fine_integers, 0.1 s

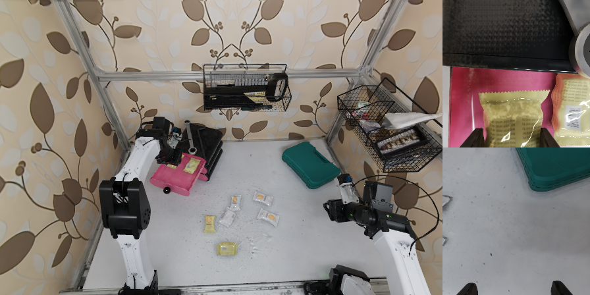R 235 -339 180, 64 5 -76, 8 -100 0, 55. L 468 254 183, 39 -13 -91, -34 -94 0, 40. Camera -127 76 870, 69 -2 -72, -4 -100 0
23468,-33915,18025,-29209,-1185,-10692,5519,46810,25439,18298,29624,-5213,6341,4045

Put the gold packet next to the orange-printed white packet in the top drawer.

23477,-33886,18046,-29192,-1199,-10697,5540,49259,24128,16338,29371,-5671,6382,3690
